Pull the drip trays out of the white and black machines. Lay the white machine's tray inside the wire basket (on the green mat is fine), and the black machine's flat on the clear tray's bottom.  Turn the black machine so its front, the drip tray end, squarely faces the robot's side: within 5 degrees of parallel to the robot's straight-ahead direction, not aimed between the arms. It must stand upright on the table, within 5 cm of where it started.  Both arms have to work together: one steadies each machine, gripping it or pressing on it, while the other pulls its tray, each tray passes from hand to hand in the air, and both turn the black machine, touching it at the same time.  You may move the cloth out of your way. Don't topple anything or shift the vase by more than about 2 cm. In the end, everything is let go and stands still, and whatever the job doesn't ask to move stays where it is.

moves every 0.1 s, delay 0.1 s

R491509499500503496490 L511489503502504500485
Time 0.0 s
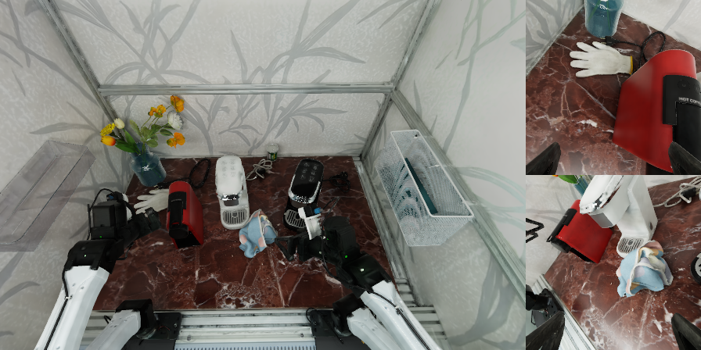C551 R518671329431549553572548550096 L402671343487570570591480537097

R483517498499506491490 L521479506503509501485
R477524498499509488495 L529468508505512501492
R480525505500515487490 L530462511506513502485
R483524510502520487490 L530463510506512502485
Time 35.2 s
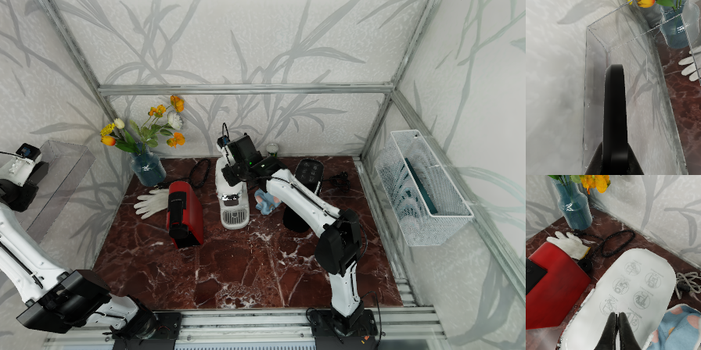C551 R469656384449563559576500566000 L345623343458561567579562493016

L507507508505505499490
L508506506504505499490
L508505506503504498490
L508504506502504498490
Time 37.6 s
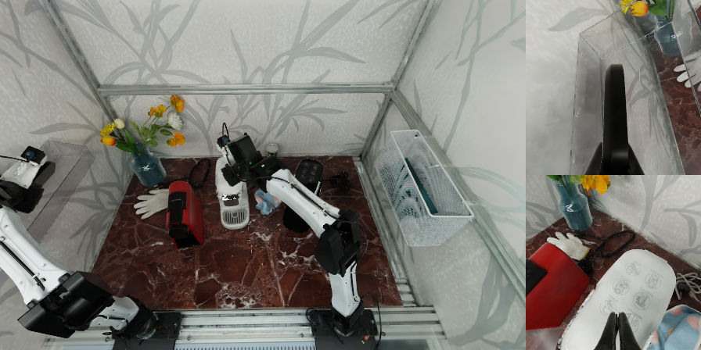C551 R469656385449563559576500566000 L346626345463560571580560492022

L496494502502499503500
L493491504503499504500
L493491504503499504500
L493491504503499504518
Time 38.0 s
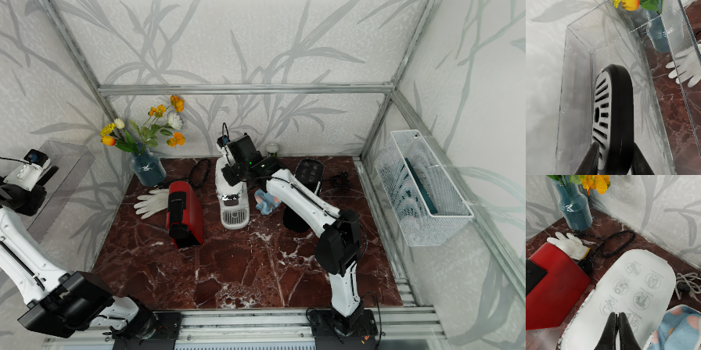C551 R469656385449563559576500566000 L348628344465562570582557491028

L494492503503499504518
L495494503502499503510
L497496502
hold
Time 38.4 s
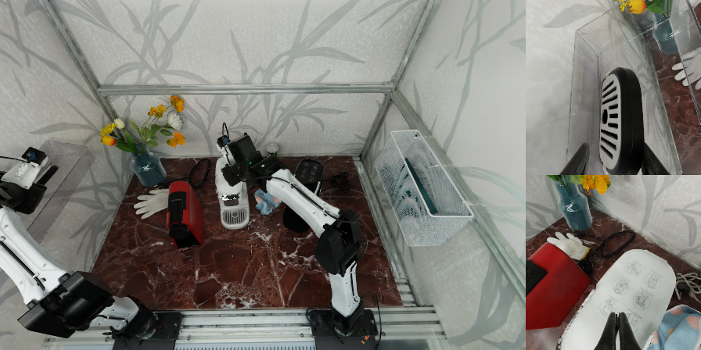C551 R469656385449563559576500566000 L346626345462559571580560492046

hold
L500500499500500500517
L500500499500500499517
L501500500500500499509
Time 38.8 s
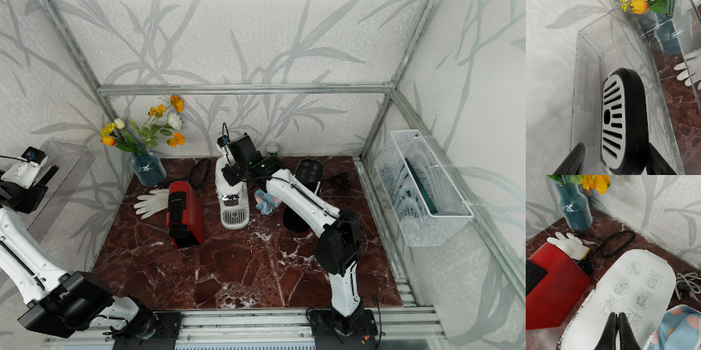C551 R469656385449563559576500566000 L346625345461559571579561493058

hold
hold
hold
hold
hold
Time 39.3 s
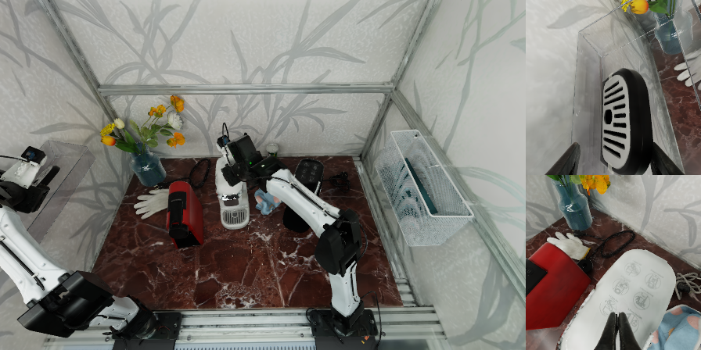C551 R469656385449563559576500566000 L346625345461559571579561493062

L501501488
L501502477
L503499470
L506497466
L517477474500504501492
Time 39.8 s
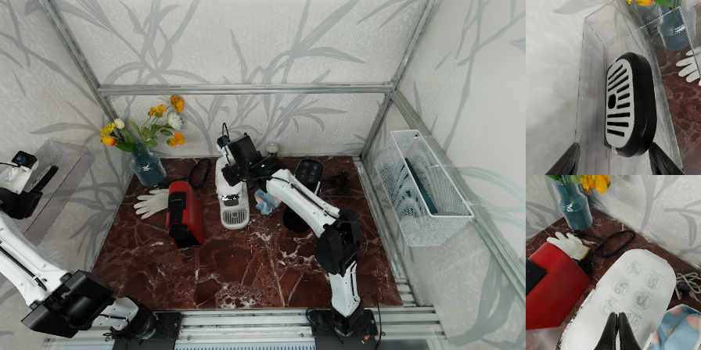C551 R469656385449563559576500566000 L343625339460559570580560496062

L525458482500505500492
L538454493503506497491
L546471498503506490500
L552505503503505482500
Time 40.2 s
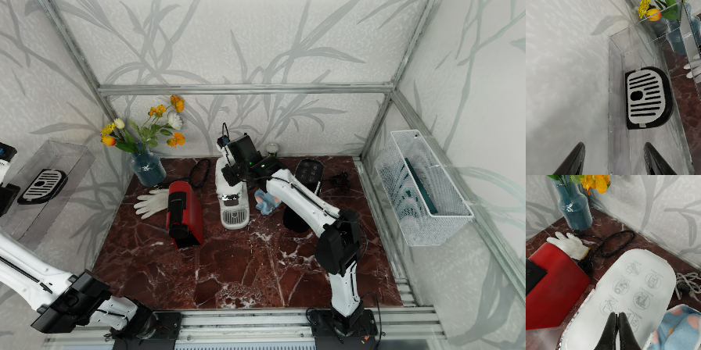C551 R469656384449563559576500566000 L348608333456552573575566498052

L553520508504504478500
L552526508506503478500
L537513504506501486500
L534506505509500489500
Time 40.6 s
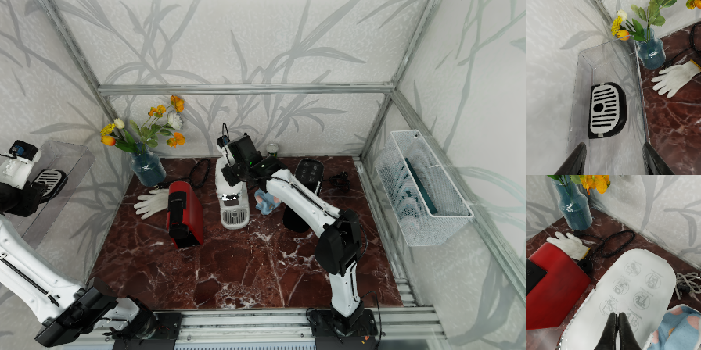C551 R469656384449563559576500566000 L364612336470557576586551496051

L533505509510499489500
L539512513511500487500
L527506509509499491500
L525504507509497492500
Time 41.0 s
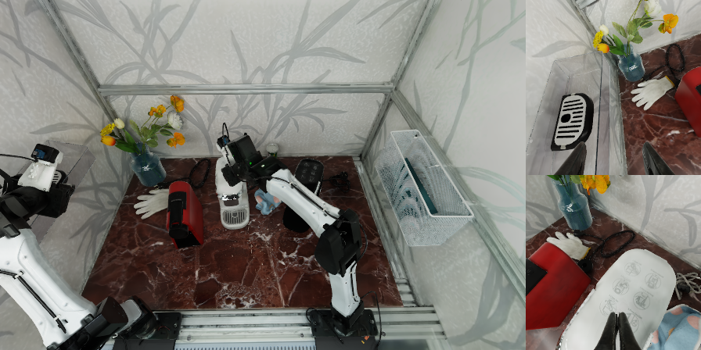C551 R469656384449563559576500566000 L377616338480555581592540496051

L525505508509496492500
L533513510508497490500
L522507506507495492500
L518506504507493493500
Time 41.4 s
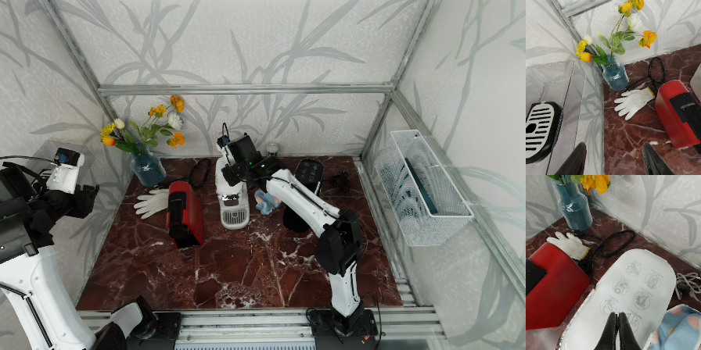C551 R469656384449563559576500566000 L390620340487552585595531496051

L519508506507493493500
L529516507506495492500
L518511506505494494500
L514509504505491495500
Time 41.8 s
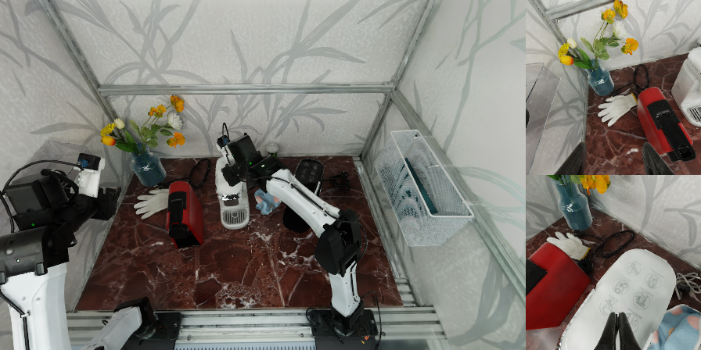C551 R469656384449563559576500566000 L401624342493550586597524494051

L515509504506490495500
L526516504505492494500
L514513504504491496500
L510512503504489496500
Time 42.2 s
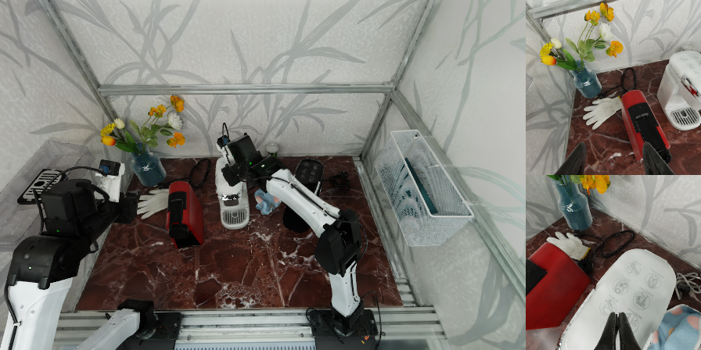C551 R469656384449563559576500566000 L412629342497548588598519493051

L511512503505489496500
L523518502504492495500
L514514502503492496500
L513513503504490496500
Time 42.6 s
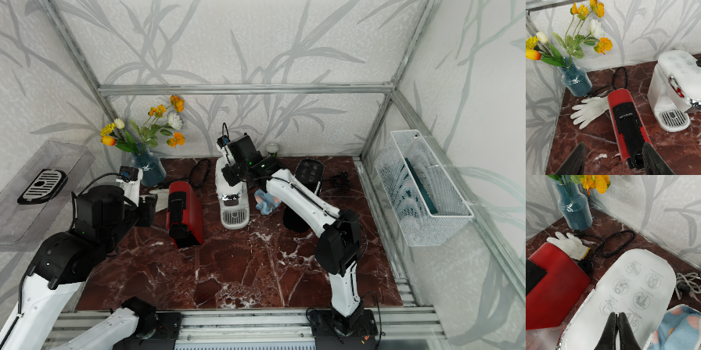C551 R469656384449563559576500566000 L421634342498548588599515494051

L516515504504490496500
L527522504502493496500
L517518505502492497500
L515517505502491497500
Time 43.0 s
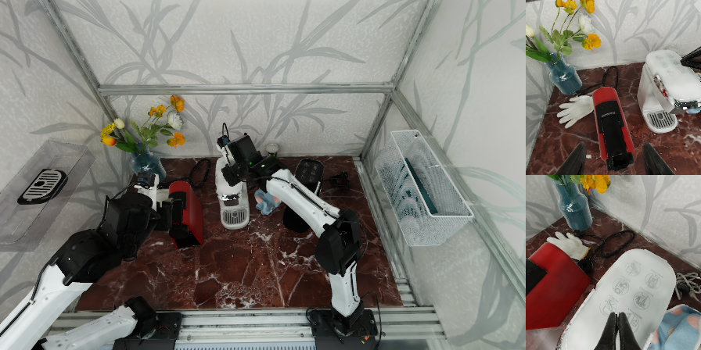C551 R469656384449563559576500566000 L431640342499548588599511496051

L518517504503492496500
L527522503503494496500
L518517503503494497500
L518517503503493496500
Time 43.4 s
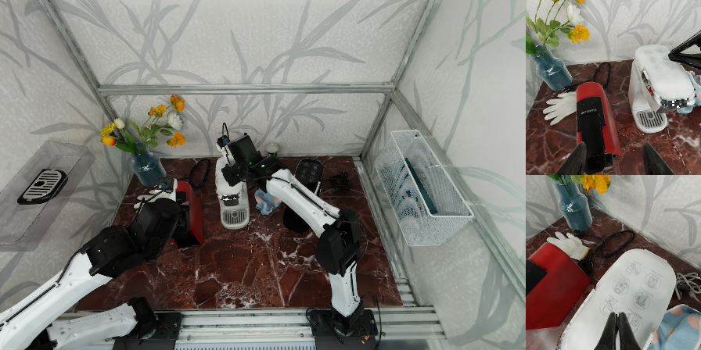C551 R469656384449563559576500566000 L440646343498549587600508497051

L520517503503494495500
L527522503503494496500
L520519503502495498500
L518520503503494497500
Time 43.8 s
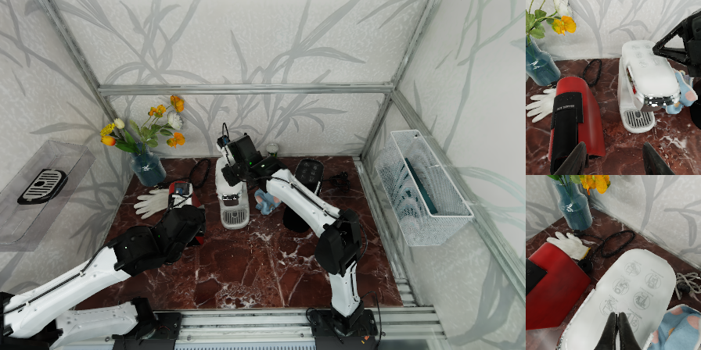C551 R469656384449563559576500566000 L450652344499549587600503499051

L518521504504494495500
L522526504503495495500
L522534504502495495500
L517537505503494495500
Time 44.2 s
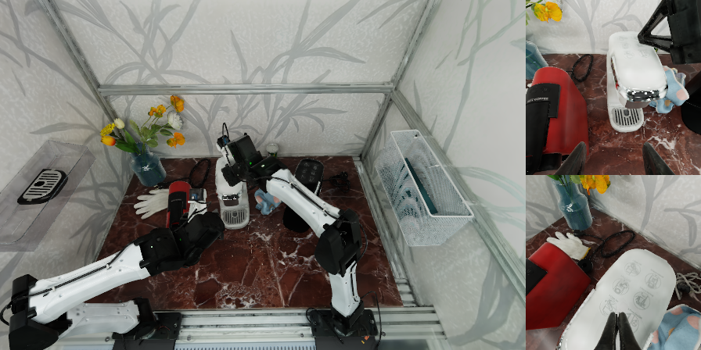C551 R469656384449563559576500566000 L458660344500550587600498501051

L512535506503494495500
L507536507504493494500
L503537508504493493500
L500540507504493493500
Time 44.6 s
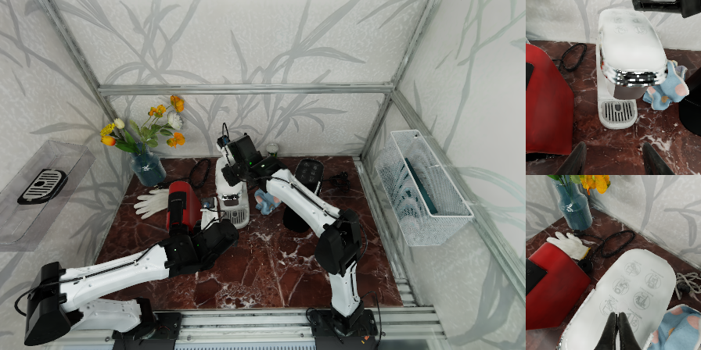C551 R469656384449563559576500566000 L464672345500550586600493504051

L497542509504493493500
L496541510504493492500
L495541511504492491500
L495527510504493493500
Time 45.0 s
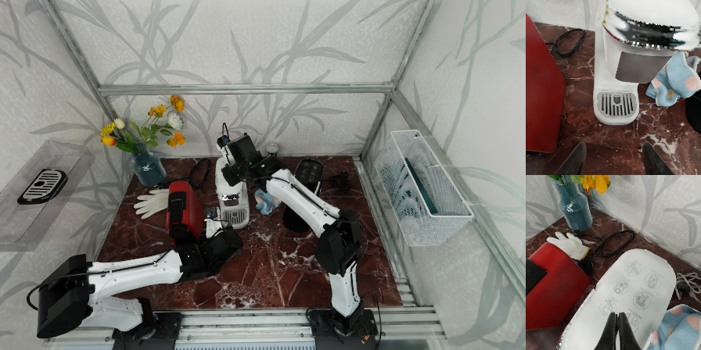C551 R469656384449563559576500566000 L464687347499550587599487508051

L494526513504493492500
L493528517505492490500
L490535520504492490500
L492529515502494493500
